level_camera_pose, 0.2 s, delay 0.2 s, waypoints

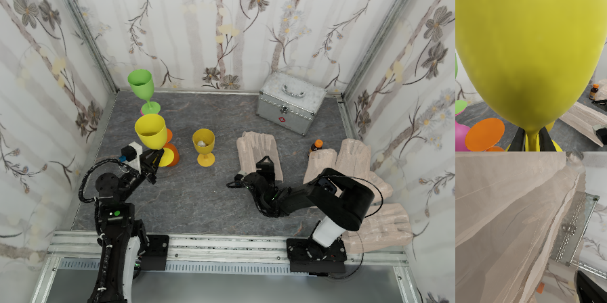R 167 879 474, 19 37 91, -15 -90 40, 86. L -205 688 428, 60 -7 80, 80 -4 -60, 15. Camera 951, 1 85 53, 100 -1 0
R542720369519537591485410540086 L449672357560493580580496440015

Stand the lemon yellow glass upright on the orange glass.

R543720357518535592489408537090 L449670356560489579580499440000
